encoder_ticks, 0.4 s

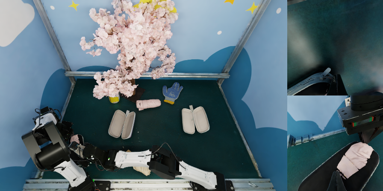R joints 83 153 121 10 8 4, 163 393 53, 31 86 -40, 94 -35 -1, 0. L joints 37 99 61 -48 12 -40, 270 453 37, 18 -15 -97, 95 -22 21, 0. Camera -122 67 891, 63 -3 -78, -1 -100 3
2995,3794,3421,2167,2139,2090,0,2465,3172,2744,1503,2190,1594,0

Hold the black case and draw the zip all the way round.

2995,3810,3417,2131,2134,2090,0,2552,3117,2665,1446,2188,1625,0
